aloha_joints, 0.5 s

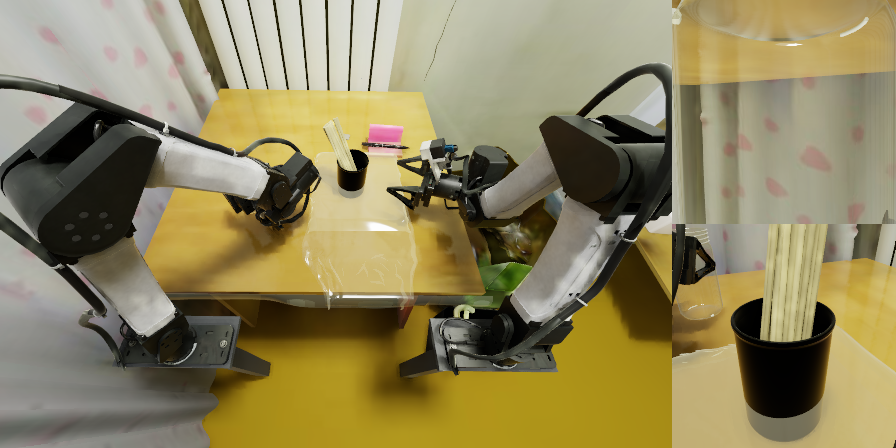R joints 2 113 34 63 -64 -13, 367 -143 99, 39 92 -11, 92 -39 -1, 91. L joints -38 105 55 -28 -67 103, 350 236 92, 63 68 -37, -73 68 0, 77. Camera -79 3 567, 55 1 -84, 1 -100 0
[-0.657, 1.830, 0.958, -0.491, -1.167, 1.803, 0.84, 0.040, 1.973, 0.602, 1.098, -1.114, -0.225, 0.99]

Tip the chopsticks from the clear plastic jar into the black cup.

[-0.645, 1.835, 0.955, -0.498, -1.169, 1.813, 0.79, 0.038, 1.973, 0.600, 1.109, -1.115, -0.225, 1.00]
